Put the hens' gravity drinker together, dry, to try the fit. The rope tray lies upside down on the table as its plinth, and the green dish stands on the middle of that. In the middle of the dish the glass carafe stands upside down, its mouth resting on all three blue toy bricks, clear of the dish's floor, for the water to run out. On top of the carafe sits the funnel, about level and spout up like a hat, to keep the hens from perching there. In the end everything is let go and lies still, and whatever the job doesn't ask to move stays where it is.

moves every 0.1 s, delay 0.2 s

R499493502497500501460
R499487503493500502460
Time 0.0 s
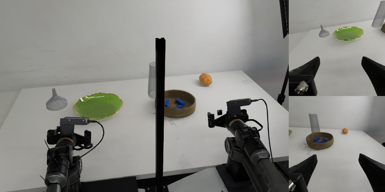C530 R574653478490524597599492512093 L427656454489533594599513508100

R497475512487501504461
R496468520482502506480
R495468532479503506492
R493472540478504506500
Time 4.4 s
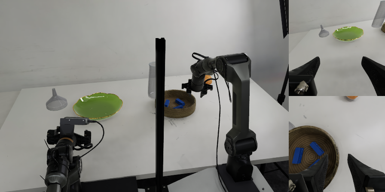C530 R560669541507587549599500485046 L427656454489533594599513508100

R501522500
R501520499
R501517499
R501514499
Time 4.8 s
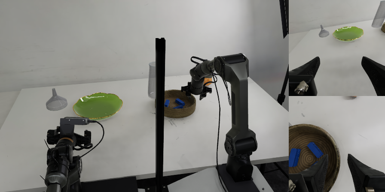C530 R560674542507587550599500486046 L427656454489533594599513508100

R501513498
R502512498
R502512498
R502512498
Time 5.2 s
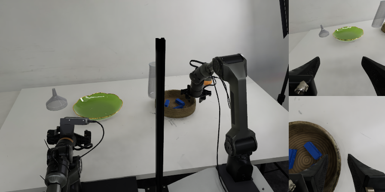C530 R560678543507586550599500486046 L427656454489533594599513508100

R501509497
R501506496
R502504496
R502503496
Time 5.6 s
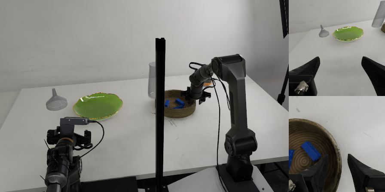C530 R560680543507586550599500486046 L427656454489533594599513508100

R502503496
R501503496
R501502497
hold
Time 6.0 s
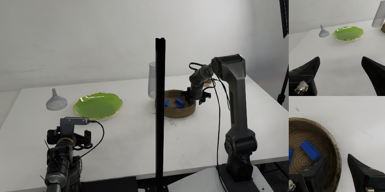C530 R560681542507587549599500486046 L427656454489533594599513508100

hold
hold
hold
R500500500500501500471
R500500500501501500471
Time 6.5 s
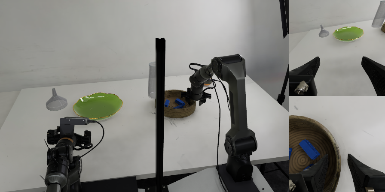C530 R560681542507587549599500485046 L427656454489533594599513508100

R500500500500500500485
hold
hold
hold
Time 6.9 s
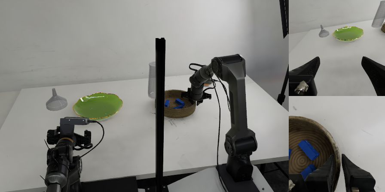C530 R560681542508587549599500484017 L427656454489533594599513508100

hold
R500499501500500500483
R500499501501500500483
R500499501501501500490
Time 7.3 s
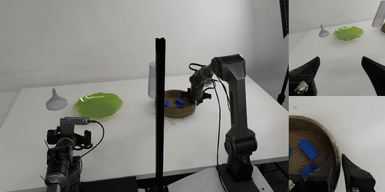C530 R560681542507587549599500485011 L427656454489533594599513508100

R500499501500501500490
R500499501500501500490
hold
hold
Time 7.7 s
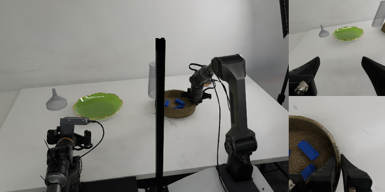C530 R560681542508587549599500485011 L427656454489533594599513508100

R500493500
R500487499
R496478490500499501490
R492469482
R487470472501496501490
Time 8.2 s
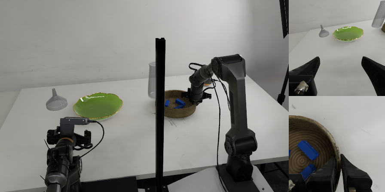C530 R560680541509588547599499484011 L427656454489533594599513508100

R485476464500496501490
R486483463499496501490
R486485462499497501490
R486485461500497501490
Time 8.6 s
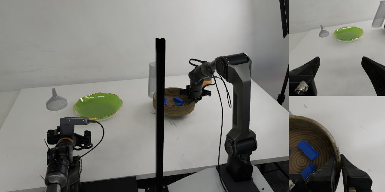C530 R556672531506588547599499489011 L427656454489533594599513508100

R485485461
R485485461500498501490
R486485461500497500490
R487486463
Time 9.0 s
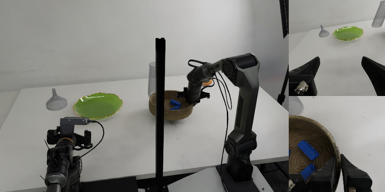C530 R550667516504588546600500493011 L427656454489533594599513508100

R484488463501497500490
R481489464501497500490
R483491471
R478495475501498501490
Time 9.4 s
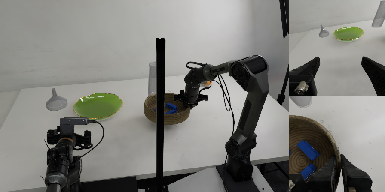C530 R543664503502589546600499497011 L427656454489533594599513508100

R473498476501497501490
R478499481
R474502486501497500490
R469505489502497499490
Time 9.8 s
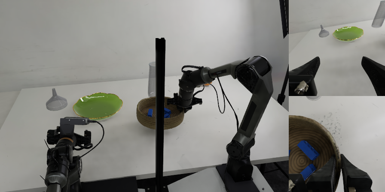C530 R535663496499589546600500501011 L427656454489533594599513508100

R471506493
R467508496502498500490
R464510499502497500490
R462511501502497500490
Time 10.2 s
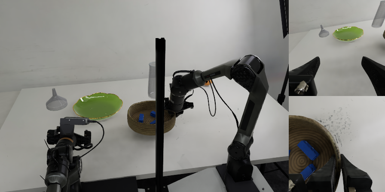C530 R525666492499588547600500504011 L427656454489533594599513508100

R460512502502496501490
R461512502502496501490
R464511502502496501490
R471507502502497502490
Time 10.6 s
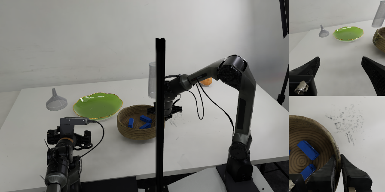C530 R512672492498588548600498507011 L427656454489533594599513508100

R479509502502498502490
R485511503502498502490
R488512503
R490510502
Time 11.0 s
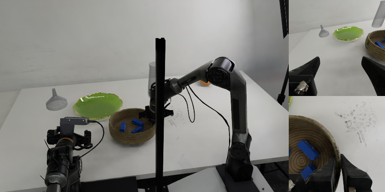C530 R507675492497587548600499509011 L427656454489533594599513508100

R491508502
R492506502
R492506502
R492505502
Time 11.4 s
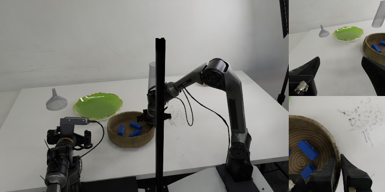C530 R505679492497587549600499509011 L427656454489533594599513508100

R492505502
R493503501
R495501501
R496501501
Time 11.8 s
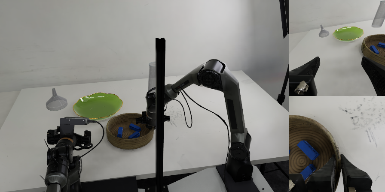C530 R504681493496587549600499509011 L427656454489533594599513508100

R497501501
R497500500
R497501500
R497501500
R498501500
hold
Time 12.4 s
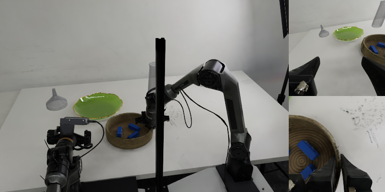C530 R503681493495587550600500510011 L427656454489533594599513508100

hold
hold
hold
R500500500500499500532
R500500500500499500532
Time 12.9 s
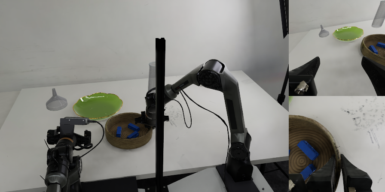C530 R503681493495587550600500510011 L427656454489533594599513508100

R501500500500499499523
R504500500500500498505
R504500500
R504500500
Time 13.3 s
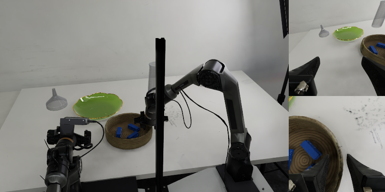C530 R501681493493587549599502511042 L427656454489533594599513508100

R504500500
R503500500 L503497501497501498460
R502500500 L505493502494502497460
R502489500 L510486505489504494460
R502478499 L515481509485506491470
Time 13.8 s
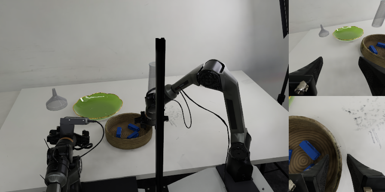C530 R502681493494587550599501510042 L427656454489535593599513507066

R507466498499500503500 L517482513483505490484
R511458496498500505500 L517485515483504490495
R512461495498500505500 L515489514486503492500
R522467494496501506500 L516492515486503493500
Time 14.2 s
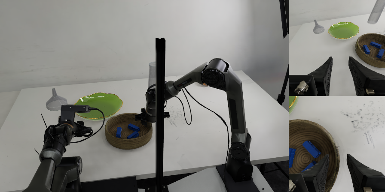C530 R503673492492587549599502512042 L431650458497551586600506500037

R529472492495501508500 L517494518485502493500
R532475491495501509500 L517494519485502494500
R533480487496501511500 L516497520486501496500
R534484484497500513500 L517499521486502497500
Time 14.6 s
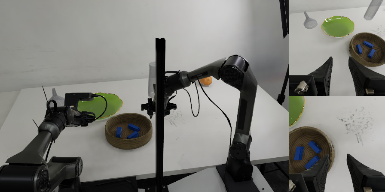C530 R513662489487589545599510510042 L436647464505566575600497496037

R534485483497500515500 L519501523485501497500
R521489489498500512500 L514500516489501499500
R520490487501500514500 L517504518488500499500
R524490484503501516500 L520508522486500500500
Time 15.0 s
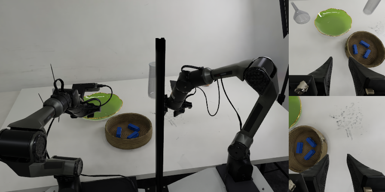C530 R524658484478588541598520509042 L441646470508575566600494495037

R527490483503502517500 L523509524486500500500
R524492485505502517500 L525513525486500501500
R522495485507502517500 L527517525485500501500
R521496486508503517500 L528518524485500502500
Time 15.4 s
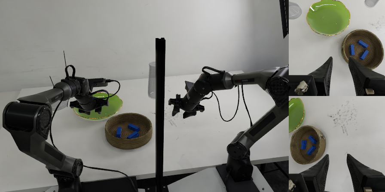C530 R533656479466583543593535507042 L448650478508584553600494495037

R512496492506502512500 L529521522486499503500
R503495498504501507500 L529524519487499504500
R499494503503501504500 L526524517488499504500
R498494504503501504500 L519518512491499503500
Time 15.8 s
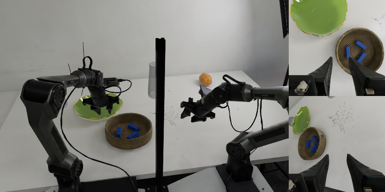C530 R539656474457577547589545507042 L457657487505592539600496496037

R498494504503501504500 L513518507494499502500
R498495503503500503500 L510518504496499502500
R498496502 L508518503497500501500
R499498501 L508515504498500501500
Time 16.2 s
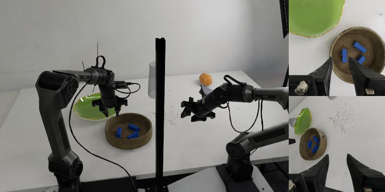C530 R539655475456575549588547508042 L462664489502595530600499497037

L508511505
L507510504
L507509505
L506509504500500500500
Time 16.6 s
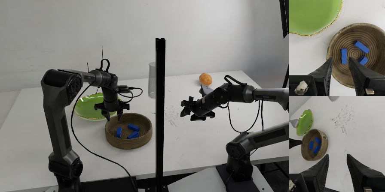C530 R539655475455574550588547508042 L463668490501596528600500497037

L506509503
L505508502
L505505502
L504503502
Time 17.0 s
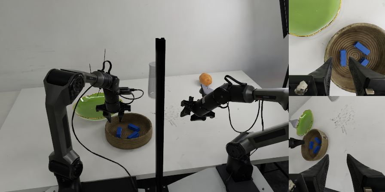C530 R539655475455574550588548508042 L464670491501596528600500497037

L503503501
L503502501
L503502501
L503502501
L502501501
hold
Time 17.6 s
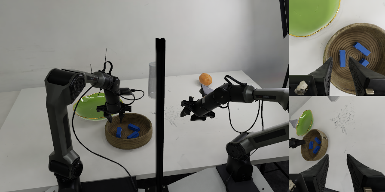C530 R539655475455574550588548508042 L464671491501596528600500497037

hold
hold
L501491500
L501483501499501500500
L505479501499506501540
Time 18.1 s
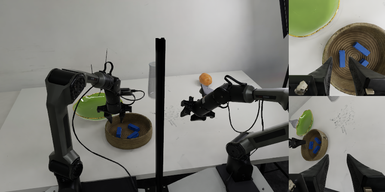C530 R539655475455574550588548508042 L465671491501596528600500497037

L509478500498511501540
L515485501498516501525
L519492501498520500506
L521498502497522500500
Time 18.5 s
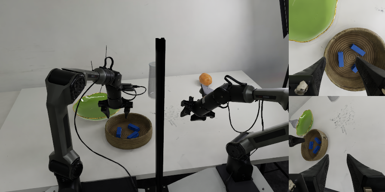C530 R539655475455574550588548508042 L467665494502596529599501488076

L522502501497523500500
L522502501497523500500
L523502501498523500500
L523501501499523500500
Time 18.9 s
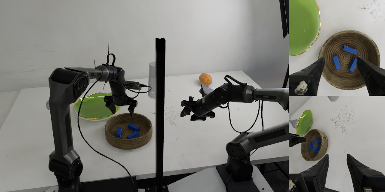C530 R539655475455574550588548508042 L474664496509596526593501464076

L522501501499522500500
L515501499499515499500
L509506497498510499500
L506509496498506499500
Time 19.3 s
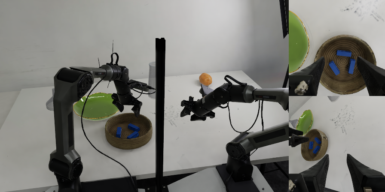C530 R539655475455574550588548508042 L481665498515596524582502443076

L505511498498504499500
L504511498499503499500
L504511498499503499500
L504510497499503499500
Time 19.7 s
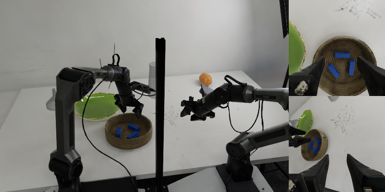C530 R539655475455574550588548508042 L482668498516596523580501439076

L504510497499503499500
L503508497
L502506497
L502504497
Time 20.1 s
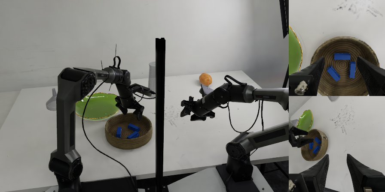C530 R539655475455574550588548508042 L483670498516596522578501437076

L502502496
L501502496
L501502496
L501502496
L501501497
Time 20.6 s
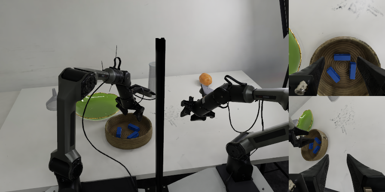C530 R539655475455574550588548508042 L483671498517596522578501437076

hold
hold
hold
hold
